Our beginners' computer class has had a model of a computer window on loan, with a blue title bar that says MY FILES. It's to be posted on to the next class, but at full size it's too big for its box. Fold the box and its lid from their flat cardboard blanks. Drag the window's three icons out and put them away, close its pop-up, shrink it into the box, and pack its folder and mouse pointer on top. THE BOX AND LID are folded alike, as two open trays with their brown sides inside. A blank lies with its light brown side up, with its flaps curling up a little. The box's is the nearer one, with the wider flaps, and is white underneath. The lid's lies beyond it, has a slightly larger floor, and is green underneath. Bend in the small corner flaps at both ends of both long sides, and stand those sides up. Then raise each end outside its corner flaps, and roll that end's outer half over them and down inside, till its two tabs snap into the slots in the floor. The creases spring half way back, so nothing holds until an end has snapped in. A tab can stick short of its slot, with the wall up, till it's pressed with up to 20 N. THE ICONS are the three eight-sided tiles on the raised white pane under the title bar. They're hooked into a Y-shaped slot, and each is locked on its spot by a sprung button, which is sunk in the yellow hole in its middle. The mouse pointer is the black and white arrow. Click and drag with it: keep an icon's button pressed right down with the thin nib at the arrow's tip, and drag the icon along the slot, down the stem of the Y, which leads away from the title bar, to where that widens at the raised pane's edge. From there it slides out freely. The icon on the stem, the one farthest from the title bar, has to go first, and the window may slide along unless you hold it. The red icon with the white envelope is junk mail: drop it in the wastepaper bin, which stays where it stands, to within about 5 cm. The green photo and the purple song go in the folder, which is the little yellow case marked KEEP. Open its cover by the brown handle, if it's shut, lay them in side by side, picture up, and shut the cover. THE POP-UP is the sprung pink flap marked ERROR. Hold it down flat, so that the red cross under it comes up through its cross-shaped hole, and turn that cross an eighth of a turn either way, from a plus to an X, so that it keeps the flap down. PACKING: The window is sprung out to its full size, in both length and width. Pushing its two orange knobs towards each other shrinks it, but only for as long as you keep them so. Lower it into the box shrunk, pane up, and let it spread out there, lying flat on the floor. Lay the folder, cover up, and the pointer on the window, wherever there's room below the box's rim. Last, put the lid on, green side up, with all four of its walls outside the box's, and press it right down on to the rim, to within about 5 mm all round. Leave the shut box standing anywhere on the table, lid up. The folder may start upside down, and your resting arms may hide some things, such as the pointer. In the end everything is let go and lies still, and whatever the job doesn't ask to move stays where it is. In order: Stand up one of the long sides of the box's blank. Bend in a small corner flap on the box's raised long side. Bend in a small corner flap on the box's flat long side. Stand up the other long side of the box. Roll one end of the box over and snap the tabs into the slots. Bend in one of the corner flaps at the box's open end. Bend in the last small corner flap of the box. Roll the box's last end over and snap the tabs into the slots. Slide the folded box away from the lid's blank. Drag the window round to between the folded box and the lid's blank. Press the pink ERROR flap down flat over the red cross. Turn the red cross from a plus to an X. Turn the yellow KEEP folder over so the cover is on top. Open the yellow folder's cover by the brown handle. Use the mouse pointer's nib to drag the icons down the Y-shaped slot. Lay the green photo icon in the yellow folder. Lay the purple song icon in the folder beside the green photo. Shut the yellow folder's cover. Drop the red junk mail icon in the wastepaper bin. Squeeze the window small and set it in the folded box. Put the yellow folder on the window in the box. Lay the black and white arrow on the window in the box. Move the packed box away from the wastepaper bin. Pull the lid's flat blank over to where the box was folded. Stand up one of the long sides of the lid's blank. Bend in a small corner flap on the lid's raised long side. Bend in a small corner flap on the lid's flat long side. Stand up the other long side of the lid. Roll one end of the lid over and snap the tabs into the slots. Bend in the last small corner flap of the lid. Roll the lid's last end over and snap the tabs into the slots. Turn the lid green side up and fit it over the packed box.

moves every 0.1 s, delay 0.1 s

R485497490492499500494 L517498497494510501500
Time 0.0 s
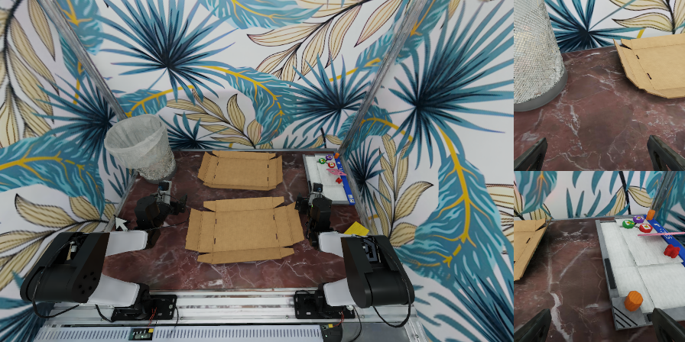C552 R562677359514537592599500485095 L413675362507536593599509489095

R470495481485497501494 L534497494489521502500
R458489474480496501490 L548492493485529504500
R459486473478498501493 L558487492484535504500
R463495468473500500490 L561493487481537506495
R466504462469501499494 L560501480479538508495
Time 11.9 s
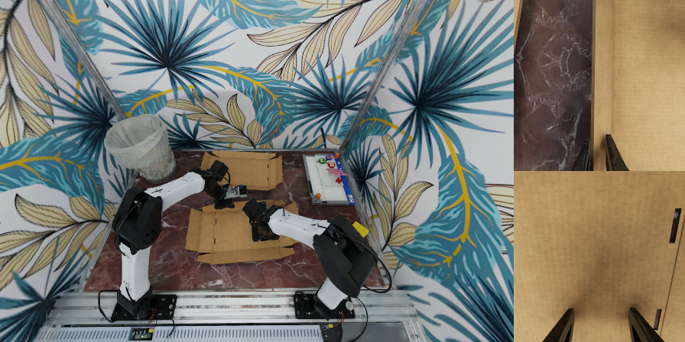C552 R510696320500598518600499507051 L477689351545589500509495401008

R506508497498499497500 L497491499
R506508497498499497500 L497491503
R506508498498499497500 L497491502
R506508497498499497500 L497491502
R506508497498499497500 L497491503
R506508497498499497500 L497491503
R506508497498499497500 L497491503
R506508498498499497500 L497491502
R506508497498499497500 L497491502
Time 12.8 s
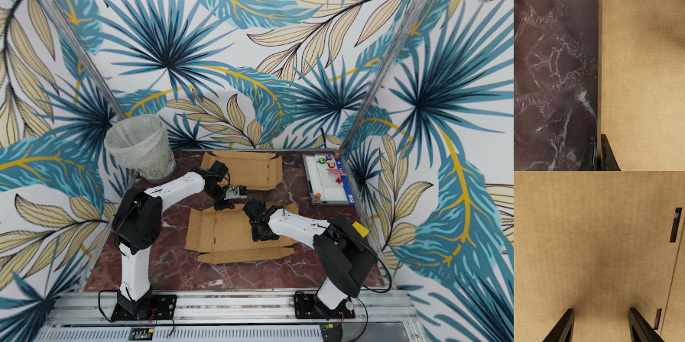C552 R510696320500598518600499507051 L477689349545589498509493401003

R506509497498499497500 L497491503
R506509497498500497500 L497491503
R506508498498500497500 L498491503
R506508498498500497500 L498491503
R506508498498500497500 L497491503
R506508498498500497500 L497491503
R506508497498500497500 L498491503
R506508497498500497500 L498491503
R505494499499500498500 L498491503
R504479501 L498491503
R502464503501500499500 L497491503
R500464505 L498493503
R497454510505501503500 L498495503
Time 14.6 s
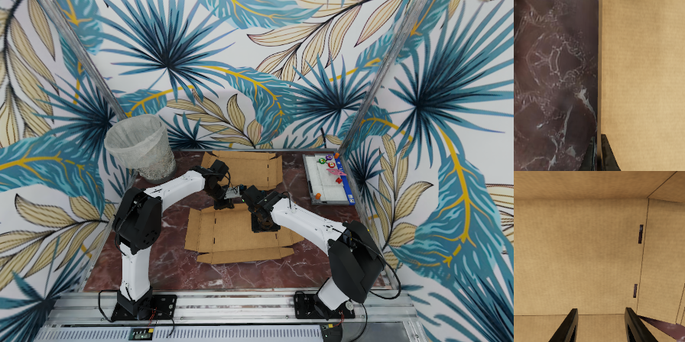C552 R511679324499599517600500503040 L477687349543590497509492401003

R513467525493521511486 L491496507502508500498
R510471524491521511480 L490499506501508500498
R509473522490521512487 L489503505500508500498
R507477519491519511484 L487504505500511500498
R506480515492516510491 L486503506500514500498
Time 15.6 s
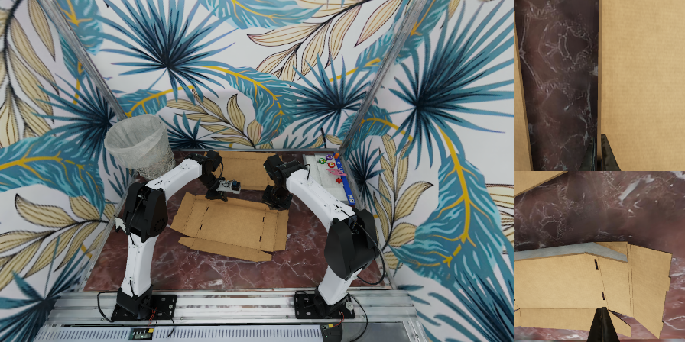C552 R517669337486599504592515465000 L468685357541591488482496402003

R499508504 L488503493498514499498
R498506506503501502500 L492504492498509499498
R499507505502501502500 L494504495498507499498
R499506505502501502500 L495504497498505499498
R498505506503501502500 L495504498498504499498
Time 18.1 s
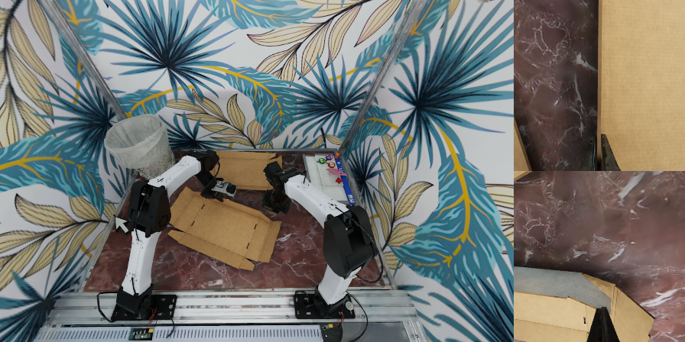C552 R517677338485599504592515464000 L464686356538590480466494406003

R500498501 L498502500
R500498501 L498502500
R500498501 L498501500
R500498501
R500498501
R499498501
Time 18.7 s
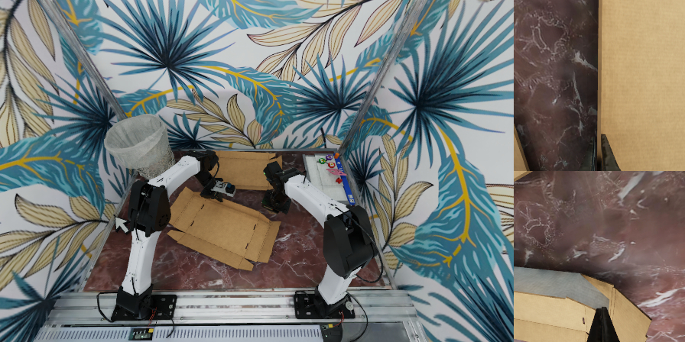C552 R517677338485599504592515464000 L464687356538590480465494407003

R499498501
R499509500
R499520499 L500499500
R499530498
R498534498
R493523494
R489513488
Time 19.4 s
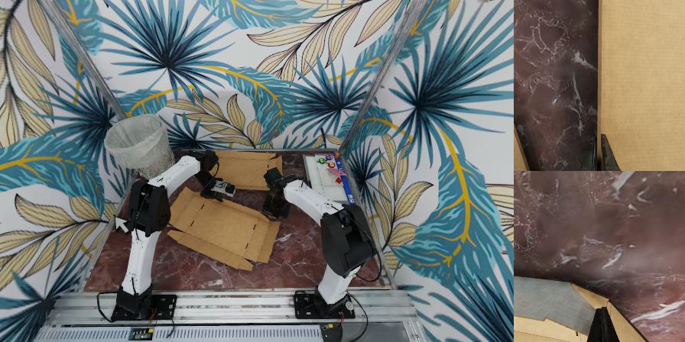C552 R518686336486599503592515463000 L463687356538590480465494407003

R484504483
R481497481503500502500
R477492483504500502500
R476490487504501502500
R474491490504501501500
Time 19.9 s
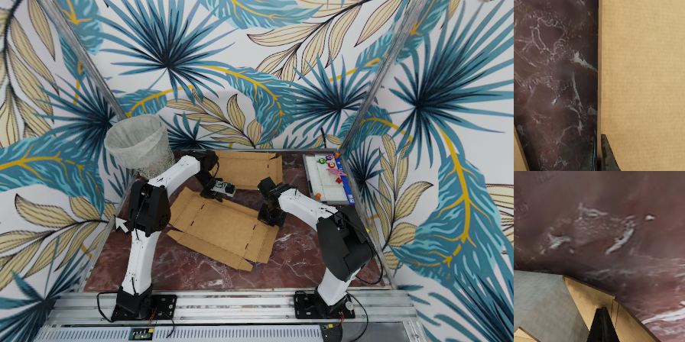C552 R512690329485599502592514463000 L463686356538590479465494407003

R475493490503501501500
R484478496503501500500
R492463503503501500500
R497450509504501500500
R497453493504501500500
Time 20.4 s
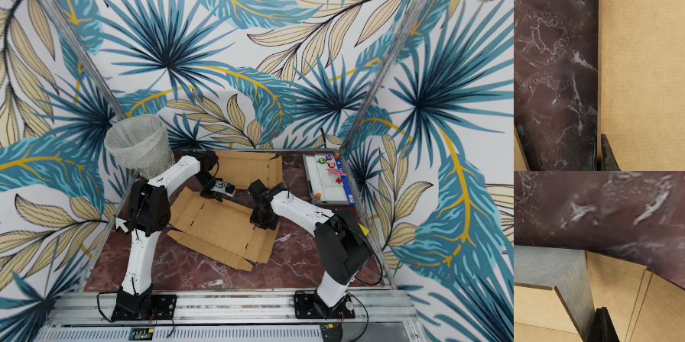C552 R505686326485599502592515463000 L463686356538590479465494407003

R498463473503500500500
R499475466
R498486459
R499494458500501497500
R498497454500502497500
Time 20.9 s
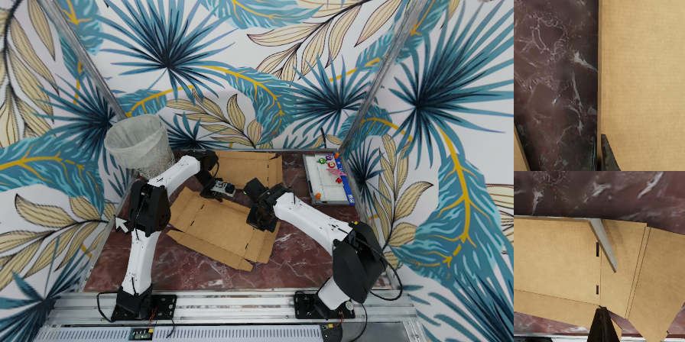C552 R502675318482598504592518464000 L463686356538590479465494407003

R497494454501502498500
R496493456502503499500
R497493457502503499500
R499496457503503501500
R501498461504504503500
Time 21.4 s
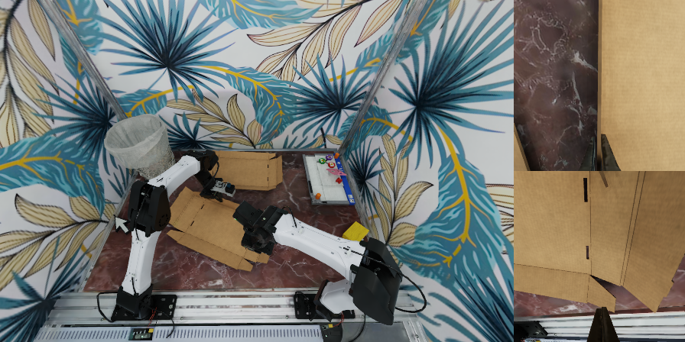C552 R499674299483599503593517466000 L463686356538590479465494407003

R502499472504504504500
R503501484507504510500
R504505491509504516500
R507507492511503519500
R502502494511502520500
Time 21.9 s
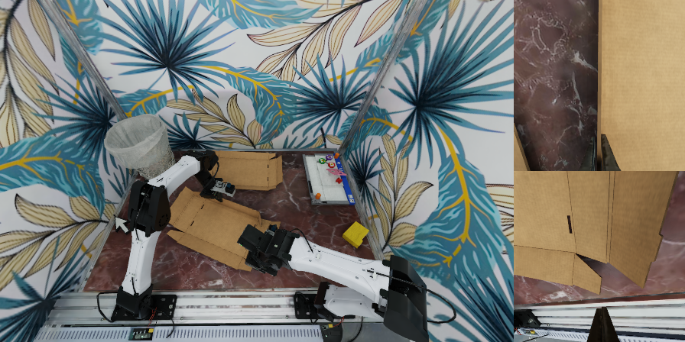C552 R503678287475597506590525464000 L463686356538590479465494407003

R495498498511501519500
R491496502508501514500
R492497502507501512500
R494497501507501511500
R497499498507500512500
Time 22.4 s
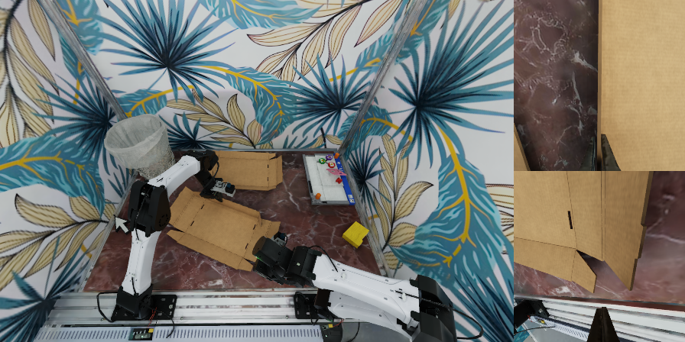C552 R504680284459590514583543465000 L463686356538590479465494407003

R498498498508500512500
R497498500507500512500
R495497501506500509500
R494495503505500506500
R493494503504500505500
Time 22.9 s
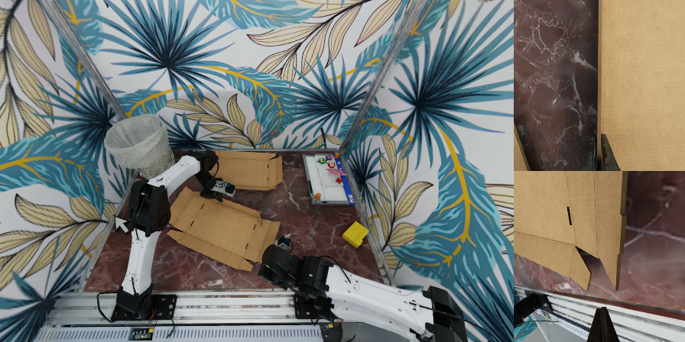C552 R505682283450585517578553467000 L463686356538590479465494407003

R495494503504500504500
R496495503504500503500
R496495502504500502500
R496496502503500502500
R497496503503500502500
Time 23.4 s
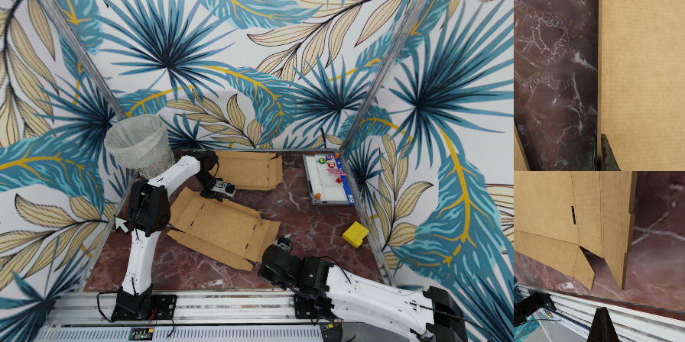C552 R504682283449584518577554467000 L463686356538590479465494407003

R497496503503500502500
R497496503503500502500
R497496503503500502500
R497496503503500502500
R497496503503500502500
R497496503503500502500
R497496503503500502500
R497496503503500502500
R497496503503500502500
R498497503503500502500
R499498501
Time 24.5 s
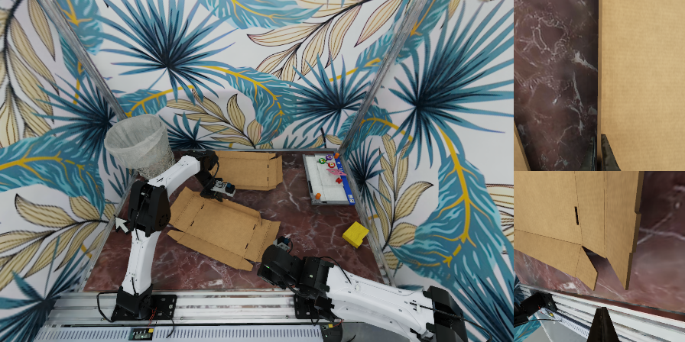C552 R504681283448583519577555467000 L463686356538590480465494407003

R499499500
hold
hold
R499509500
R499519501 L500499500
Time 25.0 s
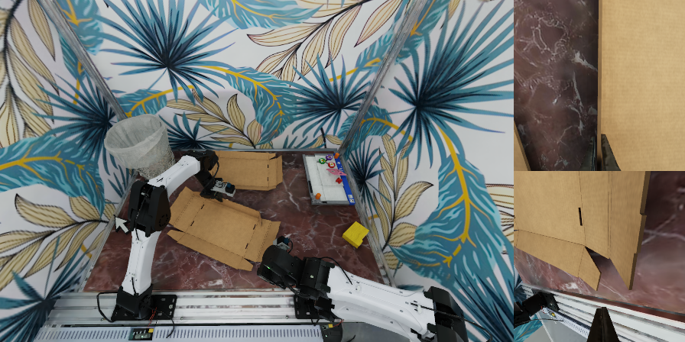C552 R504681283447582520576557468000 L463686356538590480465494407003

R498526501
R496526502
R491519504
R489513505
R487508506502500503500
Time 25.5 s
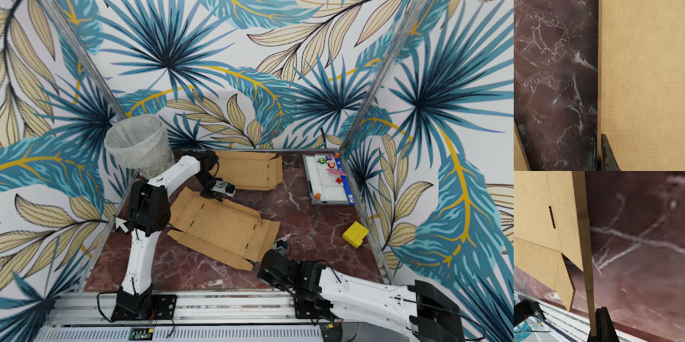C552 R504691283450584519578554467000 L463686356538590480465494407003

R487507506502500503500
R485504507
R483500507
R484493508
R483484510502500504500
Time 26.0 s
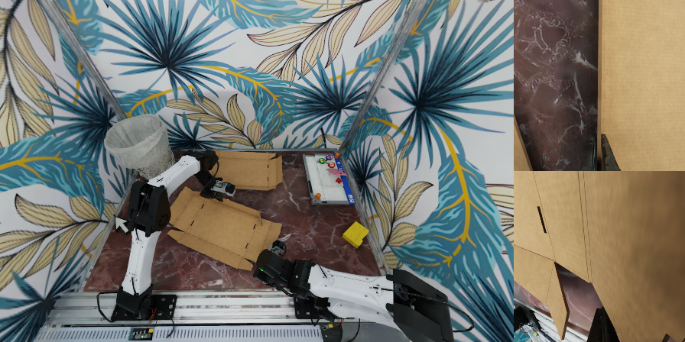C552 R501696284450585519578553467000 L463686356539590480465494407003

R482476512502499505500
R485476512501499503500
R487479511
R489483509
R489487509
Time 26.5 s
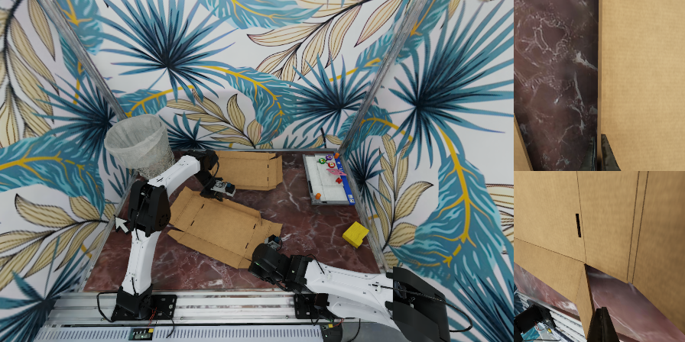C552 R496689288447582521576557468000 L463686356539590480465494407003

R488488510
R487488511
R485487511
R484488511
R482491511
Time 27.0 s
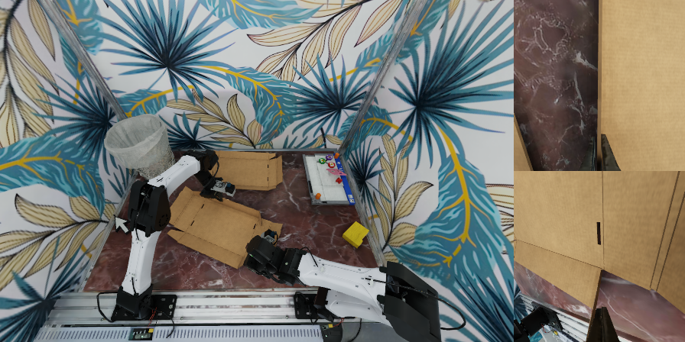C552 R492686292448583521576556467000 L463686356539590480465494407003

R482493510
R481494511
R481490511
R482486511501499503500
R490479506501499504500
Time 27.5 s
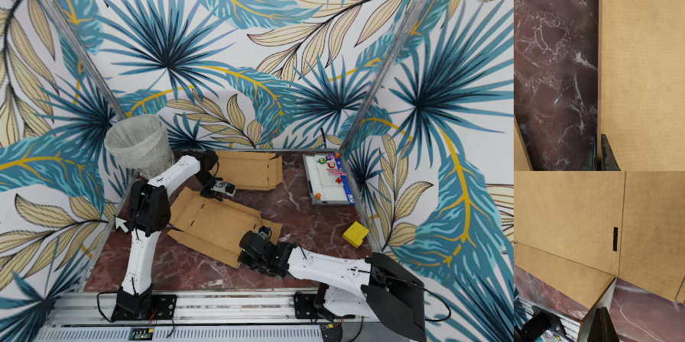C552 R488686295450584520578554467000 L463686356539590480465494407003

R499476503501499503500
R505475499
R507475499
R506478498
R505483499
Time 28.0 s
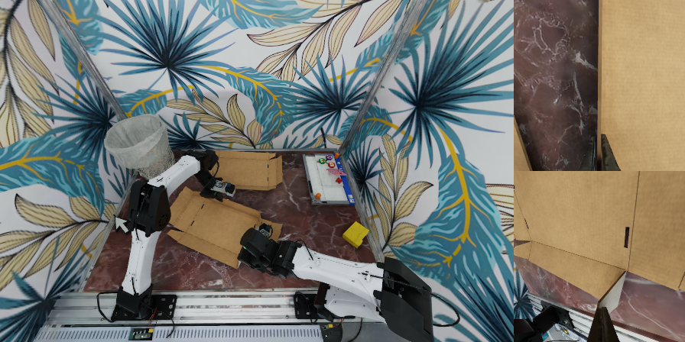C552 R488680295448583521576556468000 L463686356538590480465494407003

R505485498
R504485499
R503484499
R503483499
R501485500
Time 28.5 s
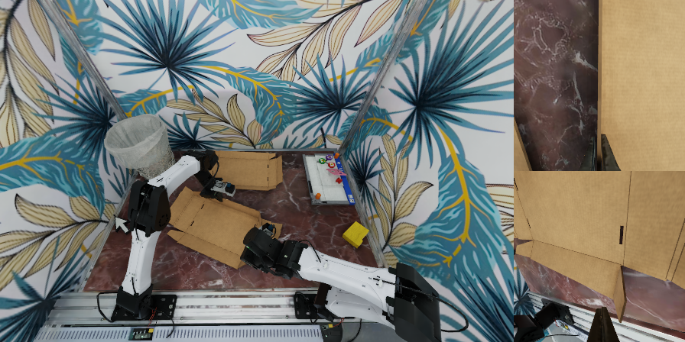C552 R491677294449583521577555467000 L463686356538590480465494407003

R500488500
R499490501
R498491501
R497490501
R497490502
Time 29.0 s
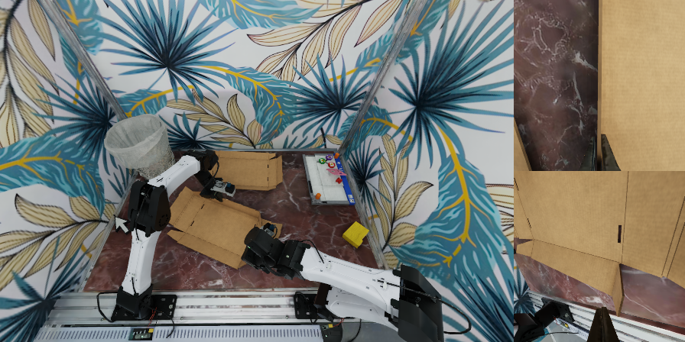C552 R492677294449584521577555467000 L463686356539590480465494407003

R497490502
R497490502
R497490501
R497490501
R497491501
R498493501
R498493501
R498493501
R498493501
R498493501
R498493501
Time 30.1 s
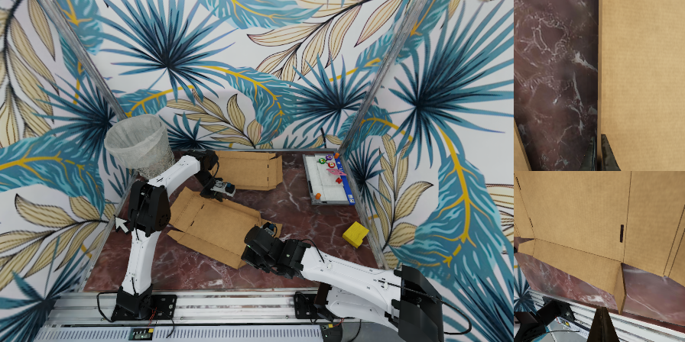C552 R492675294448583520577555468000 L463686356539590479465494407003

R499496501
hold
hold
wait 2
R521497495
R542493490 L500499500
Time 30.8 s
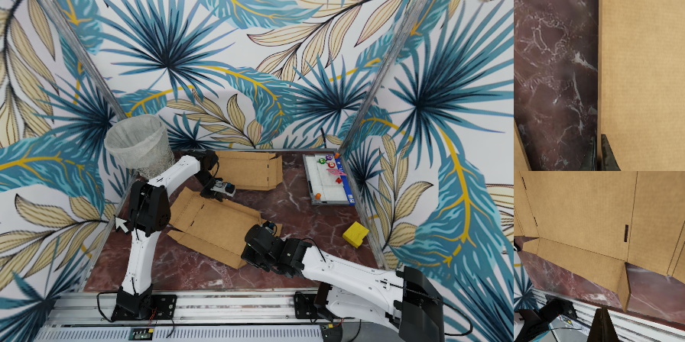C552 R491674294447583520576556468000 L463686356539590479465494407003

R561492485
R570501478498498496500
R567511485495497492500
R561517493493495489500
R548519513492494487500
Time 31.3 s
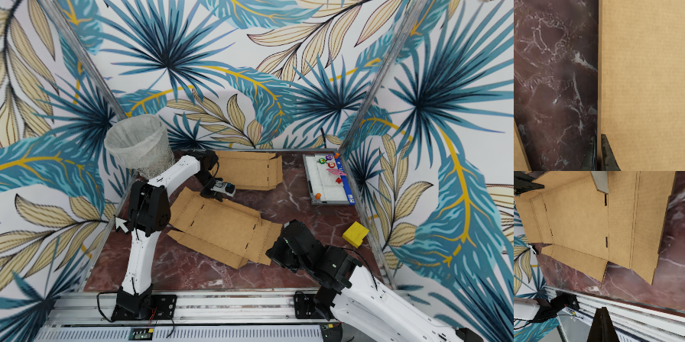C552 R513665295444578529570563467000 L463686356539590479465494407003

R535517528491491487500
R516518527494489492500
R505524521497488496500
R497534506500489499500
R495540502501493501500
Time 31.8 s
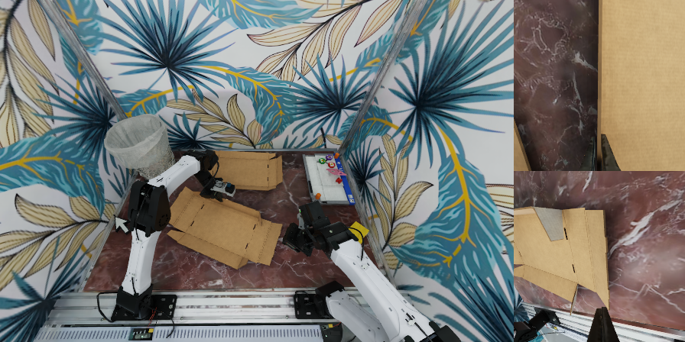C552 R526672305456588520579548463000 L463686356539590479465494407003

R495548499499496501500
R494548501
R486530506
R479514510502499502500
R474502512503499502500
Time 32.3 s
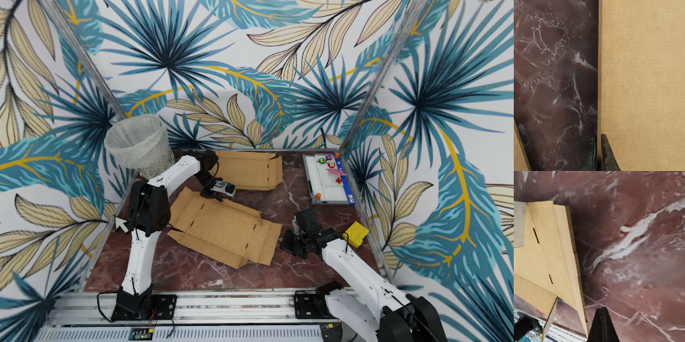C552 R525687305455588516581547466000 L463686356539590479465494407003

R475500512
R476494514
R475489515501503501500
R475488515501504501500
R476490513500503501500
